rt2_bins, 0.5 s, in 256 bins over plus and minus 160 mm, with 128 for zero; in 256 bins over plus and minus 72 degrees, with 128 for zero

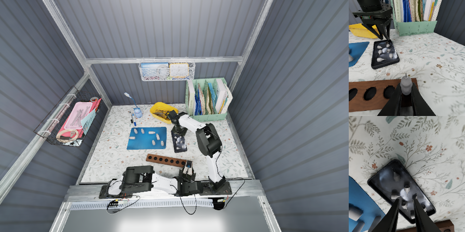R 366 -111 60, 13 -9 -99, -48 -88 1, 27. L 142 -154 47, 91 -24 -33, -26 -97 1, 19. Camera -130 -60 892, 63 -1 -77, -3 -100 -1

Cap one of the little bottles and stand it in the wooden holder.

0 128 128 128 128 128 128 179 127 127 127 129 127 128 215
